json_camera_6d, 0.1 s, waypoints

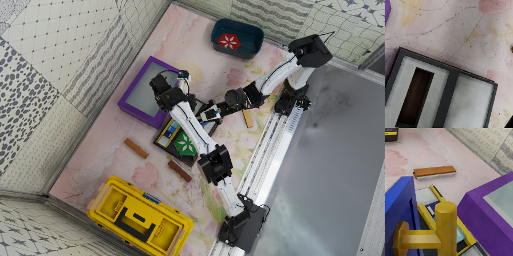R 21 -39 1111, -91 32 27, -35 -94 -5, 11. L -10 -108 1096, 37 -16 92, 93 13 -35, 27. Camera 1189, 0 -31 -95
{"right": {"position": [0.021, -0.039, 1.111], "rotation": [-0.235, 0.135, -0.963, -0.346, -0.937, -0.047], "gripper": 0.011}, "left": {"position": [-0.010, -0.108, 1.096], "rotation": [0.062, -0.979, -0.193, 0.927, 0.128, -0.352], "gripper": 0.027}}

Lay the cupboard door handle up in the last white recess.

{"right": {"position": [0.023, -0.060, 1.113], "rotation": [-0.237, 0.480, -0.844, -0.288, -0.865, -0.411], "gripper": 0.000}, "left": {"position": [0.001, -0.112, 1.096], "rotation": [0.073, -0.974, -0.213, 0.910, 0.153, -0.385], "gripper": 0.027}}
